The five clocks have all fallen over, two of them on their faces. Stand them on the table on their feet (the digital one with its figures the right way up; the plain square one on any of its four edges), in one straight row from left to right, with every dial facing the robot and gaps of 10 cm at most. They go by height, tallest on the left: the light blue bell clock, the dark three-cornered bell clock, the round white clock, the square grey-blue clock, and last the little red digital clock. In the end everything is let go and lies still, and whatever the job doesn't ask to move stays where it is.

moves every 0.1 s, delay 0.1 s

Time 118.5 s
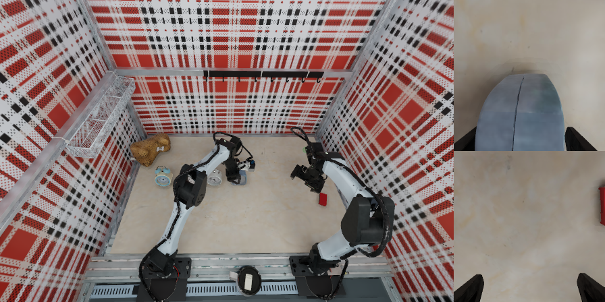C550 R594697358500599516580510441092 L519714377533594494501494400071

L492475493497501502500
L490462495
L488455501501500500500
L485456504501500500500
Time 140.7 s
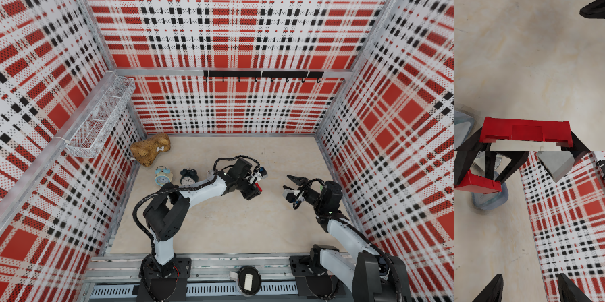C550 R575684356442525578524414545054 L541699353561574528547496412062

R567515501480544505500 L512515529504454510490
R568511502483544505500 L509511533508454506490
R568506503486545505500 L505509536510454503490
R567504504489544505500 L499507540513454500490
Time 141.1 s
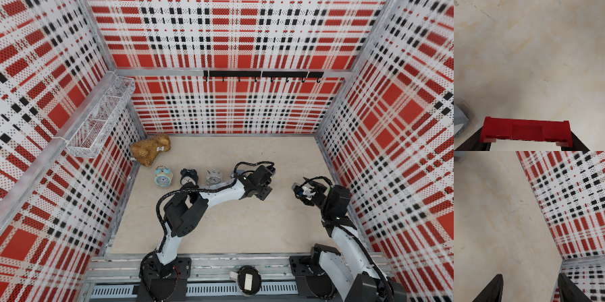C550 R594689356478539590546423545054 L549704360540577550575503434062

R564504504491543504500 L495505542516455497490
R554510503493537504500 L491503542519456494490
R544513503494531503500 L490502541521458492490
R533512502496523502500 L493504539522462489490
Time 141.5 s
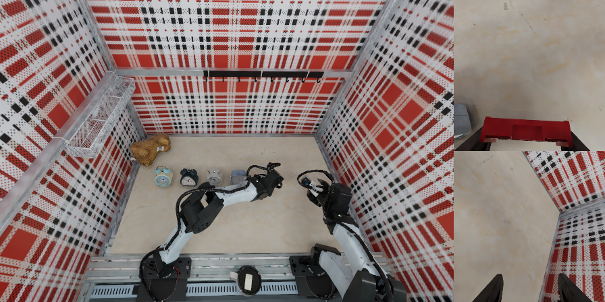C550 R609695356509550586562429534054 L550709370518569570594508468062

R525506503499517501500 L496506536523465487490
R517496504503511500500 L496514527520473490490
R511492505504507500500 L495521519516479493490
R507490505505504500500 L494518511511486495490
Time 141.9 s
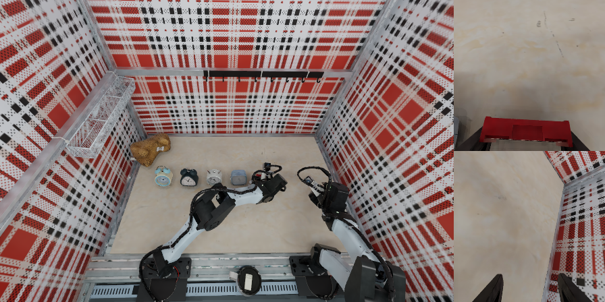C550 R614699356520554582566431530054 L550717378504557582600505492062

R505491505504503501500 L495512507509490496490
R504491504504502501500 L496503505507493497490
R503491504504502501500 L496501503506494498490
R503491504504501500500 L494503501505494500490
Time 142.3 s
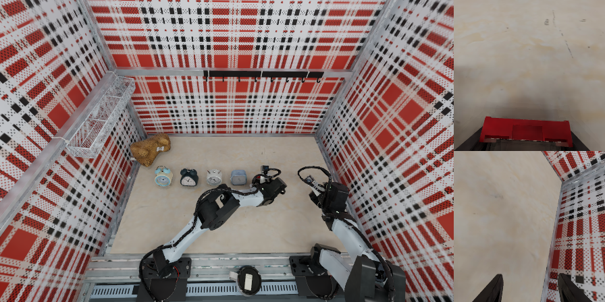C550 R615698356521553582567431528054 L550719380502553585600501497062

R502492504503501500500 L493504501504494501490
R502494503 L493504500504495501490
R502495502 L494504500503495501490
R501496502 L494503500504495501490
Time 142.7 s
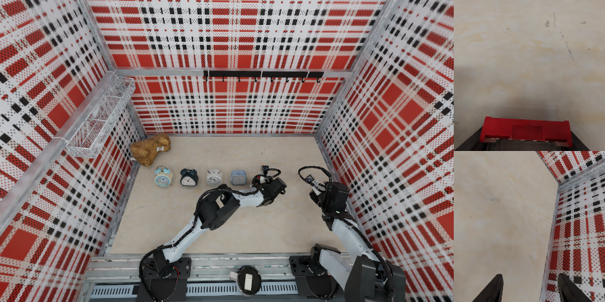C550 R615697357521552583567431526054 L550720380501553585600501498062

R501498501 L494503500503496502490
L495503500502497501490
L496501500
L498500500
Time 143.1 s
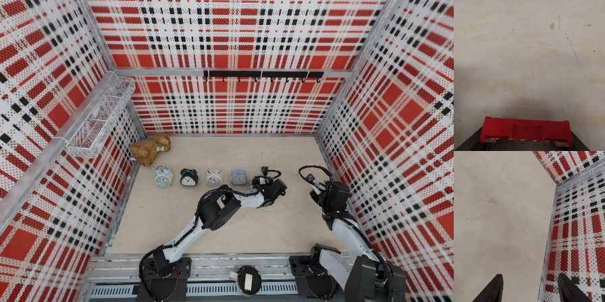C550 R615696357522551583567430525054 L549720380498550587600502502062

L498501499
L499502499
L499502499
hold
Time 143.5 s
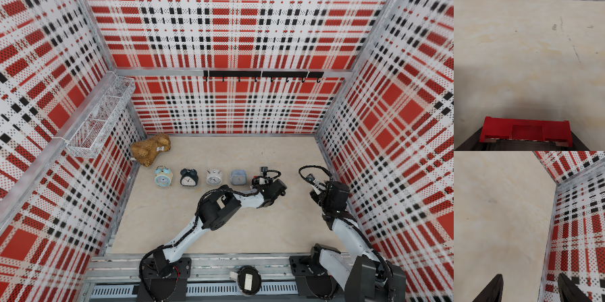C550 R615696357522551583567430525054 L549720380497550587600502502062

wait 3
L501502500
L501505500
L501505500
L501505500
L500506500499501501531
L500505500499501501531
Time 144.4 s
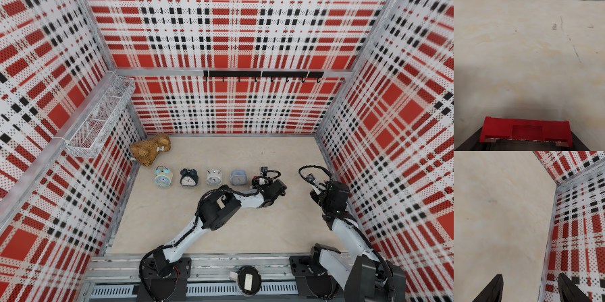C550 R615696357522551583567430525054 L549721380497550587600502502065

L500505500499501501526
L500504499
L500503499
hold
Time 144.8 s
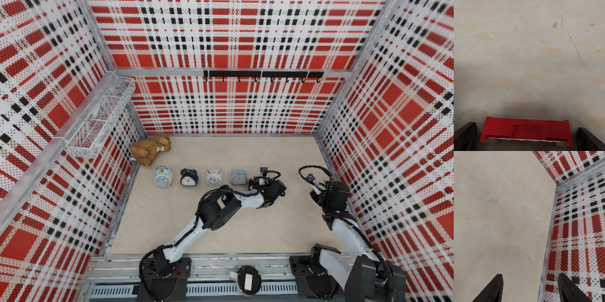C550 R615696357522551583567430525054 L549722380497550587600502502091

L498499496499500501500
L495496492499499502500
L495483481
L496469471
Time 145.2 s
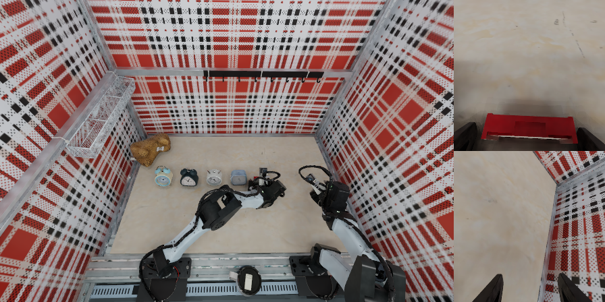C550 R615696357522551583567430525054 L548722379497550586600502503091

L498457463
L502445462500500499500
L501444474503499497500
L497449485504498496500
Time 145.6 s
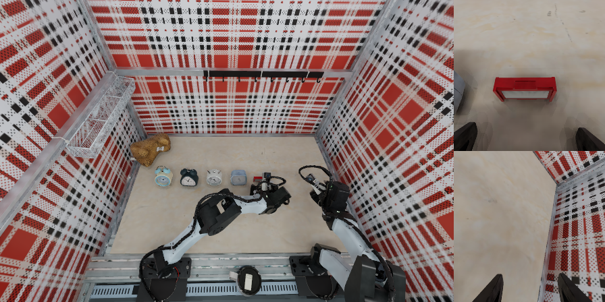C550 R615696357522551583567430525054 L551715367499553585600505498091

L493463495504497497500
L492474498503496498500
L492478500502496499500
L493477502503496498500
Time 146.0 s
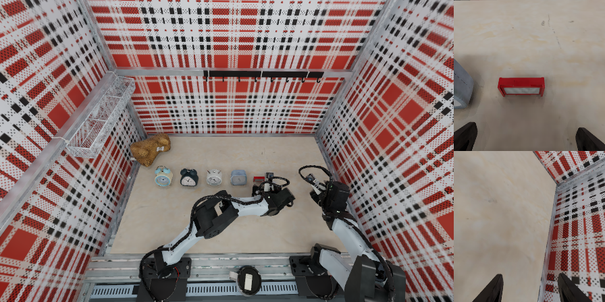C550 R615696357522551583567430525054 L551712365499553585600504498091

L494476503503497498500
L495475503503497497500
L497476503503498497500
L498479502503498497500
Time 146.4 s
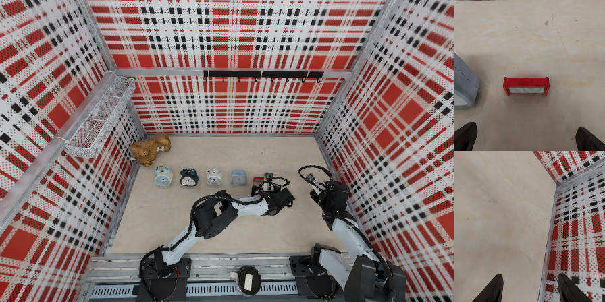C550 R615696357522551583567430525054 L550709365498552585600504500091

L500487502502499498500
L500496501
L501502500
L502502500
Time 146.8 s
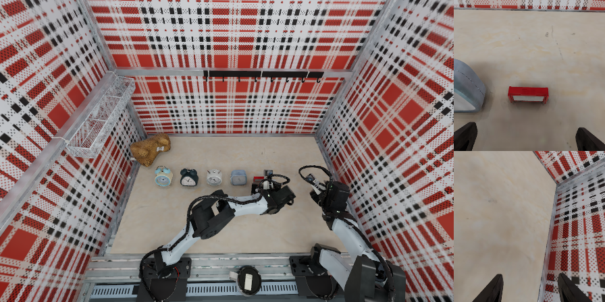C550 R615696357522551583567430525054 L549706365498550586600503501091

L502502500
L502502501
L502502500
L501503500
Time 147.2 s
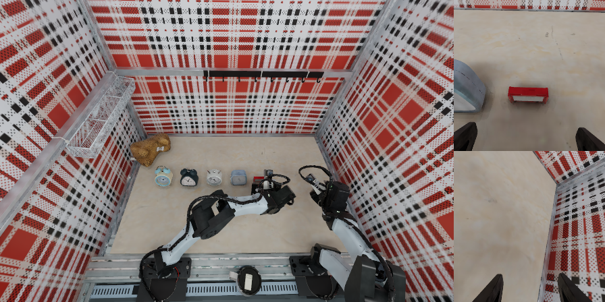C550 R615696357522551583567430525054 L549705365498550587600502501091

L501503500
L500504500
L501504500
L501503500
L501503500
L501503500
L500503500
L500503500
L500504500
L500503500
L501503500
L500503500
L501503500
L500503500
L500503500
L500502500
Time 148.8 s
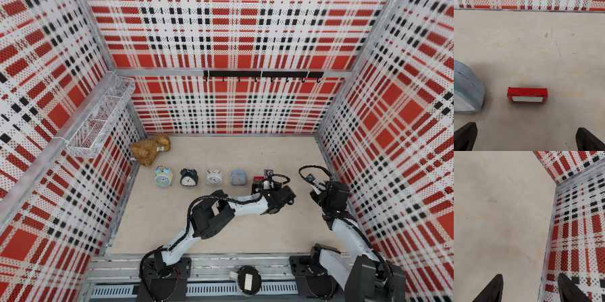C550 R615696357522551583567430525054 L550705365498550587600502501091

hold
hold
hold
